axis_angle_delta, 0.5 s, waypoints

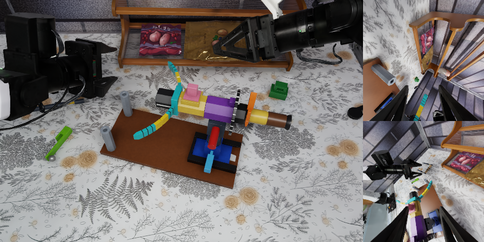R 376 -89 255, 25 84 -48, 71 -50 -50, 60. L 434 142 161, 71 -52 -48, 53 -6 85, 60. Camera -30 4 590, 59 -2 -81, -2 -100 1

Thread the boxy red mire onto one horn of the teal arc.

right position: -0.3 -2.5 2.6; rotation: 0.97 -0.20 -0.12 15.7; gripper: 6.0
left position: 0.2 4.7 -1.7; rotation: 0.45 0.54 0.72 18.1; gripper: 6.1
